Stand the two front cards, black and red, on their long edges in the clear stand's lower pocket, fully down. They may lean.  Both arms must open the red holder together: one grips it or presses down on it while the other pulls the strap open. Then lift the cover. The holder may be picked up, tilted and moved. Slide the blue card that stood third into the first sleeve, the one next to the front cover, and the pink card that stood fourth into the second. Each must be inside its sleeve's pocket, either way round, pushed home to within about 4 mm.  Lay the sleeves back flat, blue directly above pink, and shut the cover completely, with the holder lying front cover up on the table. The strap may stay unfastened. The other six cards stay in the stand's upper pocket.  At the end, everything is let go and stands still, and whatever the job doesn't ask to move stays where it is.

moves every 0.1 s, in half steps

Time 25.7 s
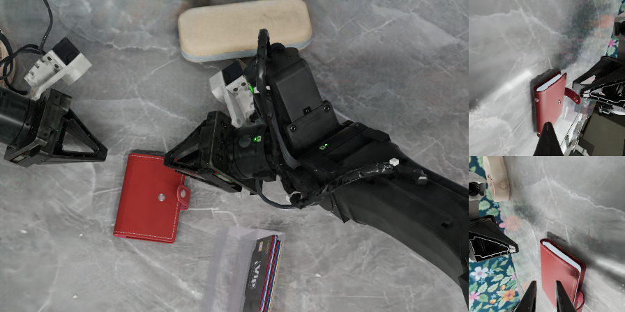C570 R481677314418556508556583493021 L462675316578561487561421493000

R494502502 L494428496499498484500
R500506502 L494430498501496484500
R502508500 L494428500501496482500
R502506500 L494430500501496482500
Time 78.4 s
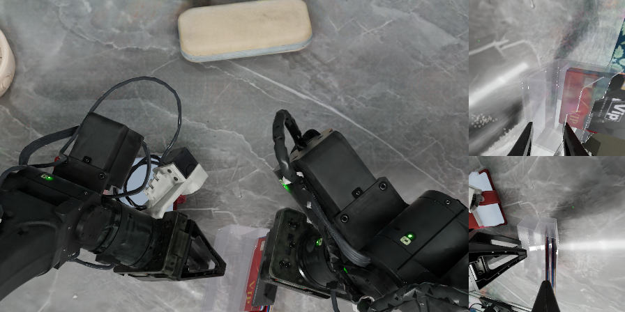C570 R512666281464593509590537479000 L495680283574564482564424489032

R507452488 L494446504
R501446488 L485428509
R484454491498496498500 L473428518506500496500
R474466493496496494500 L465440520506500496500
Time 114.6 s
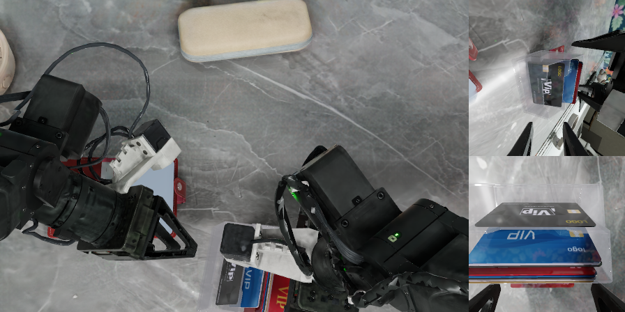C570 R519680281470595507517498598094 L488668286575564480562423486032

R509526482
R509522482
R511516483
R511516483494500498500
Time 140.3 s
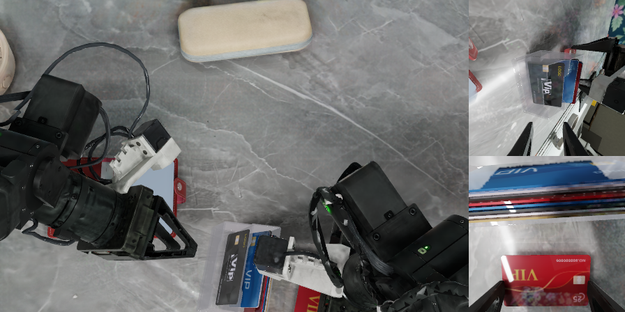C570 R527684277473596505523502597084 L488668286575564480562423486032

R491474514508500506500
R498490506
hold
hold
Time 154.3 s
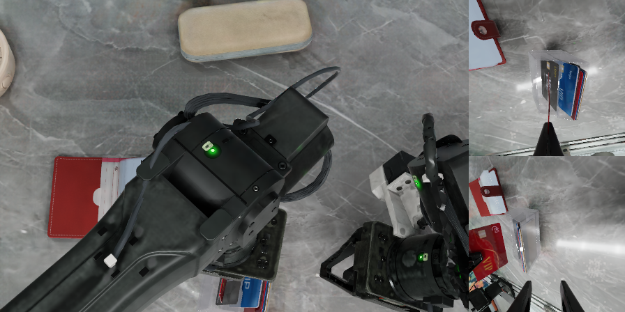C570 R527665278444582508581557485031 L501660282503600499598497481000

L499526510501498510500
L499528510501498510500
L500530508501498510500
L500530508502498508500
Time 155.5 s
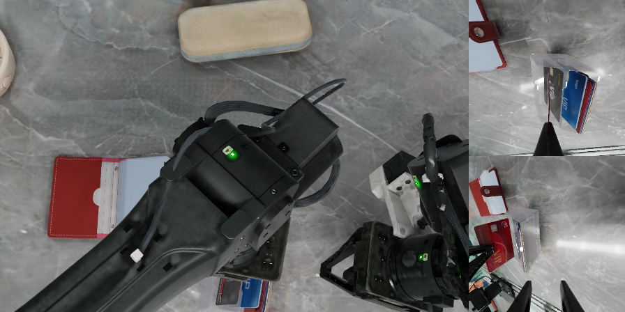C570 R527665279444582508581557485031 L501665283497600499598503481000

L500502504
hold
hold
hold
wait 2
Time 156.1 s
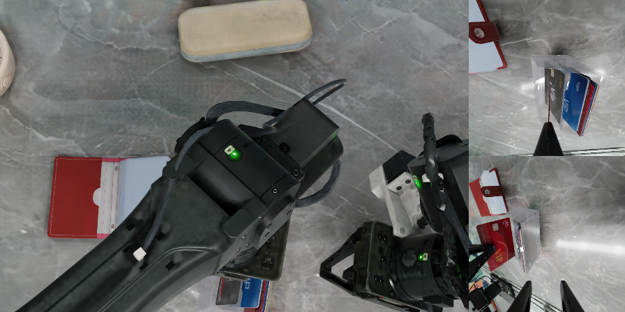C570 R527665279444582509581557485031 L501666283497600500598503482000

hold
hold
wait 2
L498510500500500504500
L498518500502500508500
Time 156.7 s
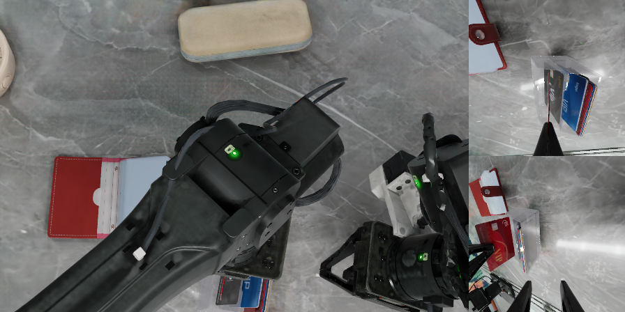C570 R527665279444582509581557485031 L501666284497600500598503482000

L498526500501500512500
L500530500503500514500
L502528500503500514500
L500524500503500514500
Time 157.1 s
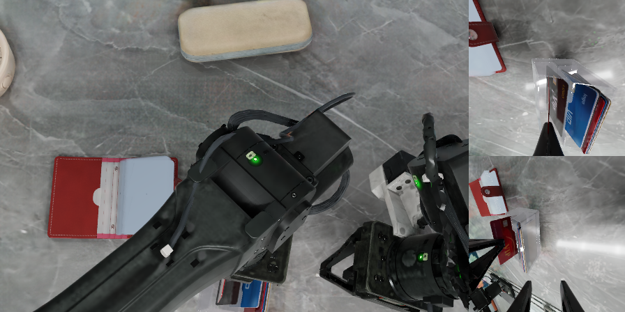C570 R526665279444582509581557485031 L501671284490599500598510482000

L500512502503500510500
L496510500503500510500
L494510498503500510500
L492510496501500510500
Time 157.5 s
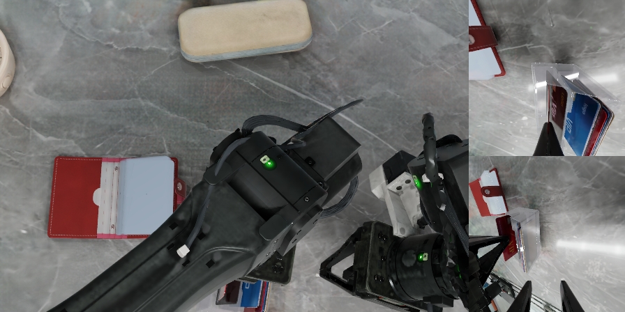C570 R526665279444582509581557485031 L501673284486599502597514482000

L492514496501500512500
L492518496501500512500
L494514494501500512500
L494508494502500508500
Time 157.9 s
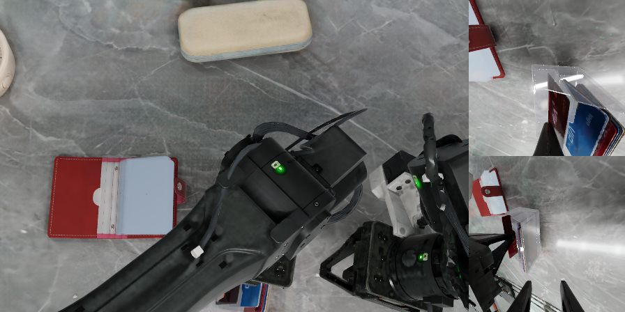C570 R526665279444582508581557485031 L501675284482598503597518482000

L494502496500500506500
L492500496
L494500496
L492500496
L494500496
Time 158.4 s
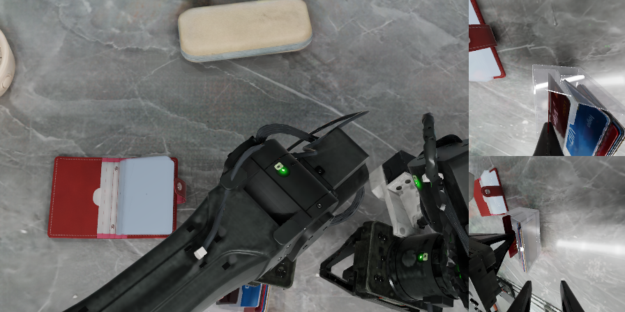C570 R526665279444582508581557485031 L501675284481598503597519482000

L496500496
L498500496
hold
hold
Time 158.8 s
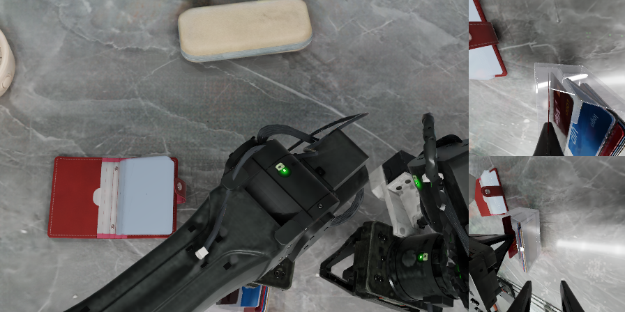C570 R526665279444582508581557485031 L500675284480598502596520482000

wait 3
L500500500500500500514
L500500500500500500512
L500500500500500500508
hold
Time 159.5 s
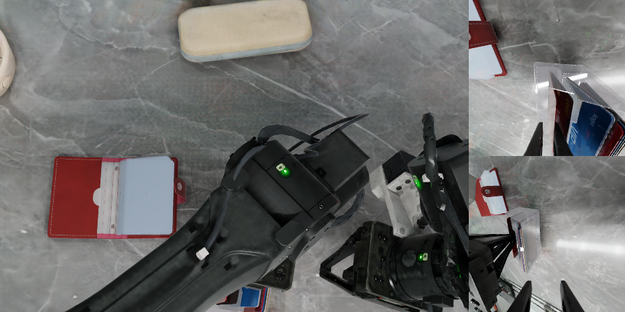C570 R526665279444582508581557485031 L500675284480598502596520482012

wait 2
L500490500500500498500
L500480500500500494500
L502470498500500492500
L504462498499500490500
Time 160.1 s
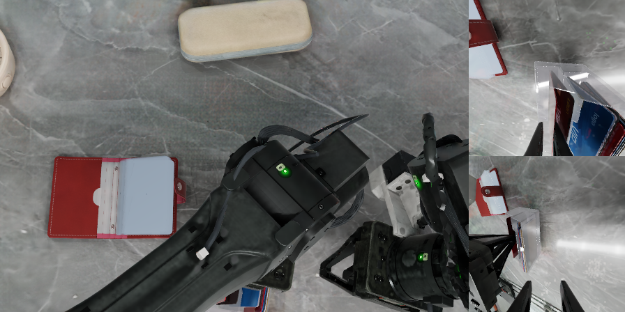C570 R526665279444582508581557485031 L500675283480598502596520482012

L502456500497500476500
L502450502496500464500
L500450500493502452505
L502448508493500442505
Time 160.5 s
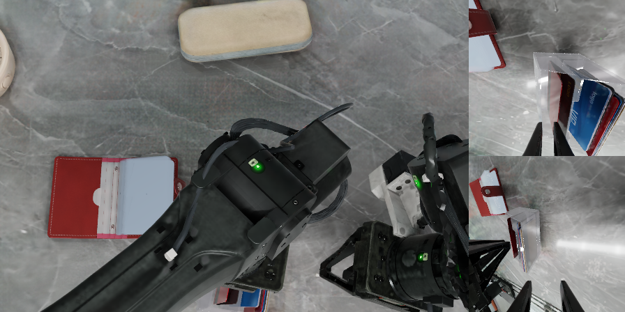C570 R526665279444582508581557485031 L499671282491600497598508482015

L505458512494502436505
L511468511494504434500
L517478511496508434500
L519480511496510434500
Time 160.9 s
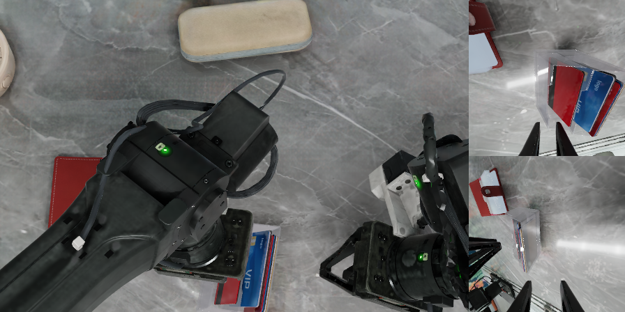C570 R526665279444582508581557485031 L496670282515598491598484485018

R486500501498502494500 L521480513498510432506
R472500504499502488500 L521478513500510432506
R461502508497504482500 L519476513500510432506
R465514508491508475500 L519472515502510430500
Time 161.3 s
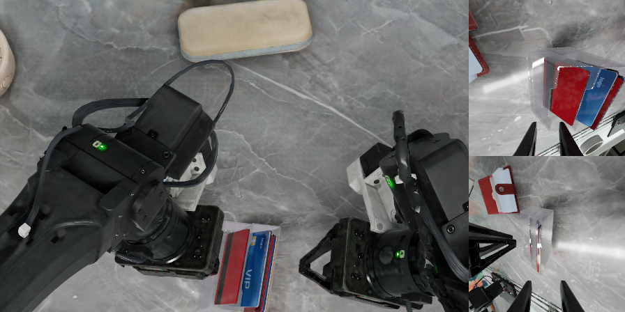C570 R520661279445583509582556490031 L494672282538591484591460488026

R476526507488512471500 L519468515502510432500
R486528503488514471500 L519466513504510436500
R494526504489514473500 L521462511507510442500
R504524502491512477500 L522462509509510454500
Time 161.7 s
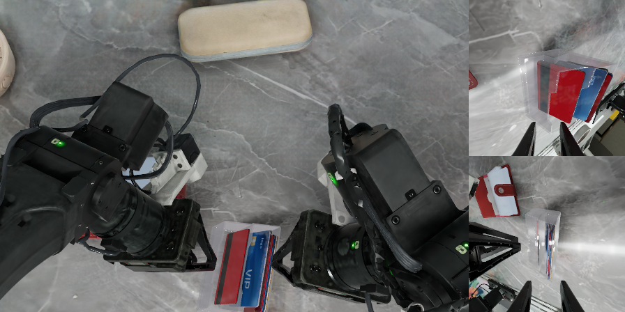C570 R514661280452587508586549487031 L493673283556580480580441489026

R506524502491510479500 L520464507508508460505
R506526500491510481500 L516466509508508462505
R500526500493508482500 L510472507506506462500
R498526500493508482500 L506476506504506462500
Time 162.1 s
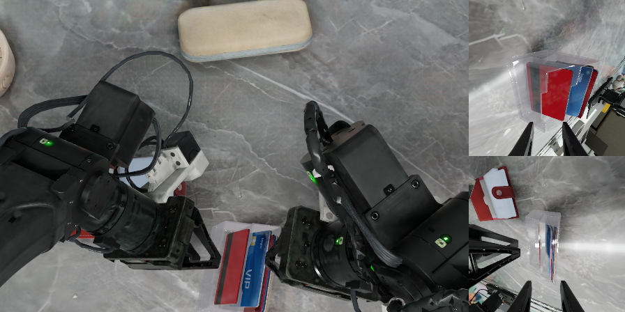C570 R512662281456589508588545485031 L494672284564574479573433488031

R498524500493508480500 L506478506504506462500
R504524500493508482500 L508478506506506468500
R510524501493506486500 L510482505505504474500
R516524499493506488500 L510484503505504480500
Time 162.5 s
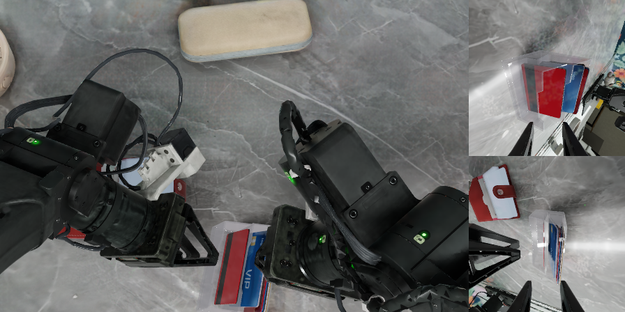C570 R510662281458590508589543484031 L494671284569569479568428487031

R516524499493506488500 L508486502505502482500
R514524501495506488500 L506486502505502482500
R514524501495506488500 L506486502503502484500
R512520501497504490500 L506484504505502488500
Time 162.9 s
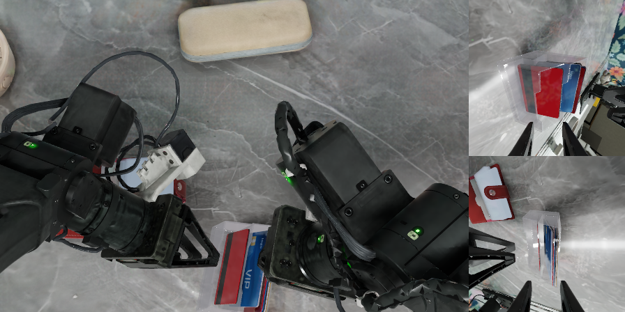C570 R511664281461592507590539482031 L494670284573565479564424487031

R510512499496504494500 L506486502504502492500
R504504500 L502492500
L500494500
L498496500
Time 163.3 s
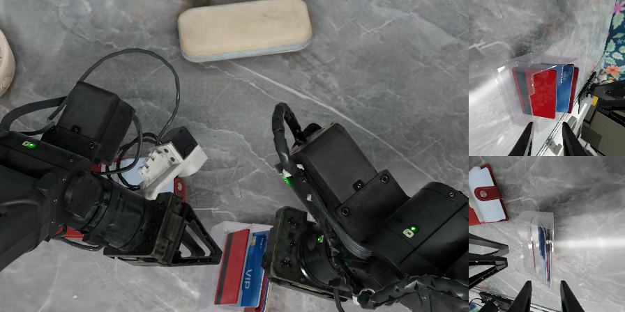C570 R512665281463593506591537481031 L495670284574563479562423485031

L498496500
L498496500
hold
hold
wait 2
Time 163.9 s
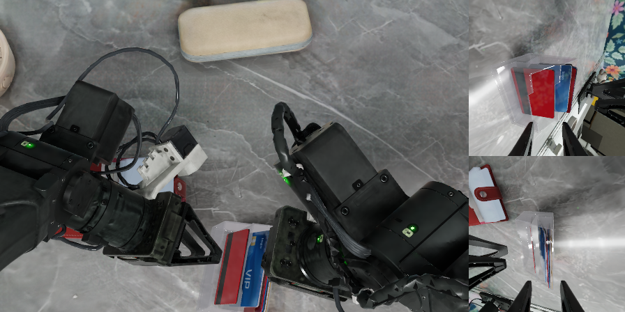C570 R512665281463593506591537481031 L495669284574563479562423485031

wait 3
R496516506 L500518500
R493532512 L502534500
R489540511 L502548502
R490538507 L504554504
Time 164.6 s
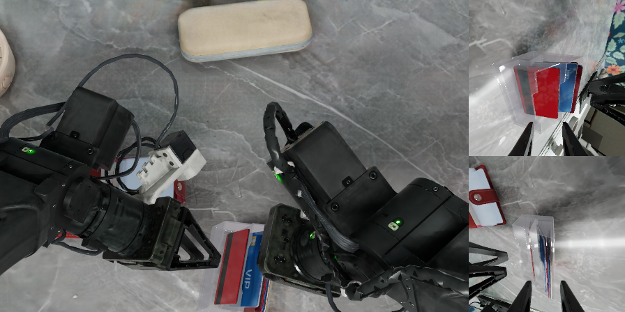C570 R511668282464593506591537480031 L494671284575563479561423484031

R494528502 L506550506
R498530498 L504552506
R498532498 L504550504
R500532496 L504544504
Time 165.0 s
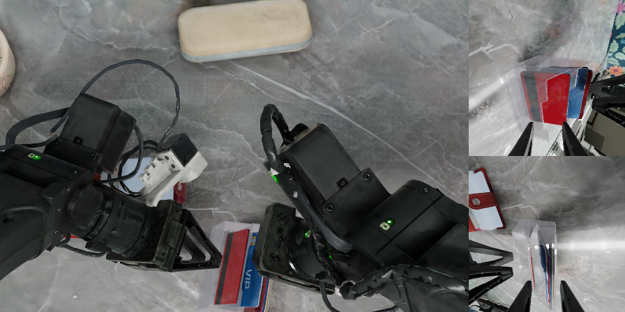C570 R510671283463593507591538481031 L495674284575563480561423483031

R498530494 L502542502
R498528494 L502542502496498504500
R498526492 L500542500494498504500
R498530492 L500540500494498504500
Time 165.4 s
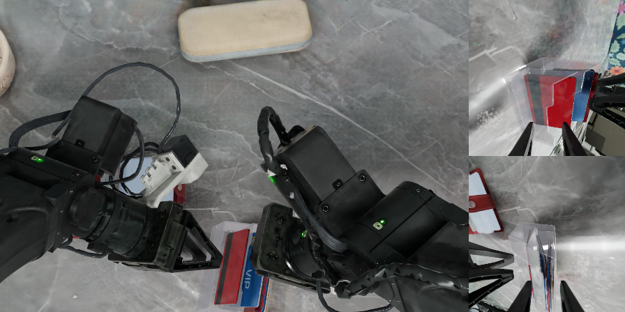C570 R509673284463592507590538480031 L495676284575563480561423483031

R499532490 L500536500494498504500
R499530490 L500532500494498504500
R499524488 L500532500494498504500
R501518490 L500532500494498504500
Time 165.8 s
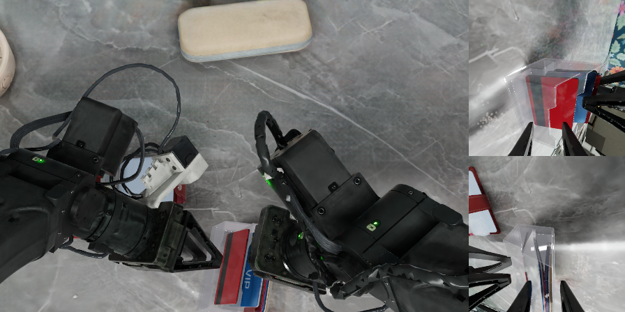C570 R509675284463592507590538480031 L495677285575563481561422483031

R501514490 L500532500494500504500
R503516488 L500526498494500504500
R503516488 L500516498
R503514490
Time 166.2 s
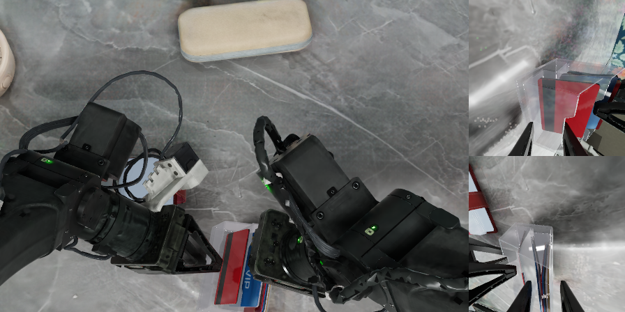C570 R509676283463593506590538480031 L495681284574563479562423486031

R502506496
hold
hold
hold
